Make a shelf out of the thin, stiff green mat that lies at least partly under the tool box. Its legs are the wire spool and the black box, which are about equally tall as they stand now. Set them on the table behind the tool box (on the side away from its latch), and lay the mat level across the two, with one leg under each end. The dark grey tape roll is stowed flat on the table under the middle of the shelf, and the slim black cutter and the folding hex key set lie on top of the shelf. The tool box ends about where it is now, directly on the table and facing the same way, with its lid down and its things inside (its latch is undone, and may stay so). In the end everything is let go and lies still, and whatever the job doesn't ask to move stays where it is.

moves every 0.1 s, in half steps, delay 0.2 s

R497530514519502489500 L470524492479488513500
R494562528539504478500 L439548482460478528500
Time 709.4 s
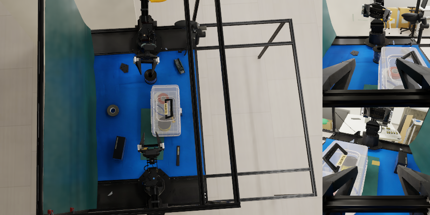C577 R480999427504504400403478495061 L483999341494500600600501506061

R494582538556510469491 L413558475442472535500
R493590542564512468491 L404554472434470534500
R493582542568516472490 L406552470428476526500
R494570540567518478494 L407554472423482517500
R494562536567520484493 L413554475422486505500
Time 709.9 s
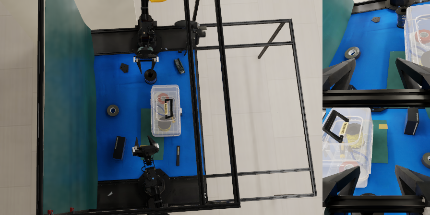C577 R479999434502540408400500498053 L470999337476535591595526515061

R498560534569518486500 L417552475420490497500
R500554530571518492495 L419548475421496489500
R498548528570520494500 L419546473421500483500
R499542524568518500495 L419544473425502473500
R499538524564518502500 L421544475428506468500
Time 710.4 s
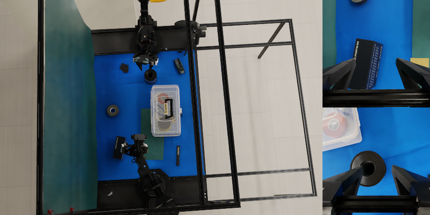C577 R477999443496583444402509520043 L452999330472582550594533500061

R501520512540510502500 L425542475434508460500
R502500500516502503500 L427538476440510458500
R502490494 L453516485466506474500
R504488492 L474498494489500489500
R504488492 L490486501
